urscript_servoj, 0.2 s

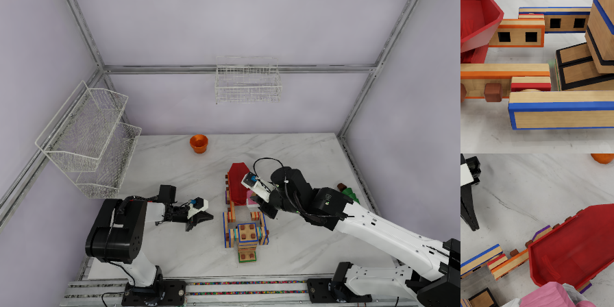R joints 52 70 64 -35 3 -14, 231 -26 246, 51 55 -66, 84 -50 22, 19. L joints -4 95 31 -5 67 66, 242 129 65, 6 -93 -37, -100 -7 1, 0. Camera -127 62 878, 65 -1 -76, -2 -100 0
servoj([0.9000, 1.2160, 1.1097, -0.6089, 0.0597, -0.2524]) # right
rq_move(202) # right
servoj([-0.0667, 1.6540, 0.5456, -0.0895, 1.1622, 1.1561]) # left
rq_move(255) # left

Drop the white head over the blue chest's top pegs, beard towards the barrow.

servoj([0.9574, 1.1010, 1.0286, -0.5022, -0.0591, -0.1259]) # right
rq_move(255) # right
